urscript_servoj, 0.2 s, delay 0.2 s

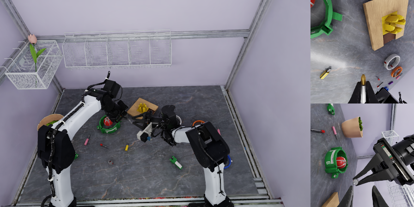R joints 27 115 59 49 -53 -86, 382 37 154, 19 98 -8, 19 5 98, 30. L joints -23 116 106 -60 17 -63, 413 81 138, 18 -39 -90, 59 -69 41, 10. Camera -106 -60 888, 63 -1 -78, -2 -100 -1
servoj([0.4678, 2.0110, 1.0237, 0.8558, -0.9211, -1.5000]) # right
rq_move(174) # right
servoj([-0.3959, 2.0291, 1.8449, -1.0505, 0.2884, -1.1064]) # left
rq_move(229) # left

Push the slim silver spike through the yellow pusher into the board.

servoj([0.4990, 2.0699, 1.0639, 0.8574, -0.9003, -1.4836]) # right
rq_move(175) # right
servoj([-0.3956, 2.0280, 1.8449, -1.0508, 0.2876, -1.1064]) # left
rq_move(255) # left
